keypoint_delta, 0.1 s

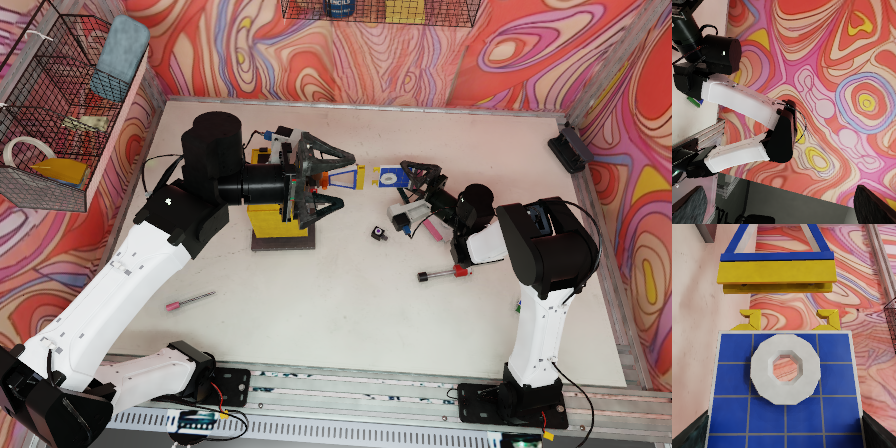R 150 747 531, -71 1 70, 0 -100 2, 78. L 6 491 339, 97 18 15, 16 -97 18, 91. Camera 853, 0 88 48, 100 0 0

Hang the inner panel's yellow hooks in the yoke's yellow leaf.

R498501503498454501498537496 L500500500501496501499504500
